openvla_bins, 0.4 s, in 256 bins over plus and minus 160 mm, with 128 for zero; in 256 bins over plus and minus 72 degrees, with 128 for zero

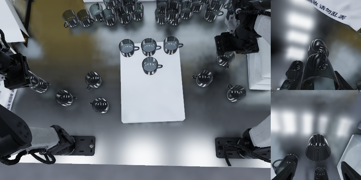R 327 -131 808, 7 26 96, 99 -9 -5, 81. L -368 -39 801, 8 26 96, -27 -92 27, 51. Camera 851, -7 -25 -96

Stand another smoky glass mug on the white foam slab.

130 132 152 129 127 128 222 168 128 117 131 138 167 110
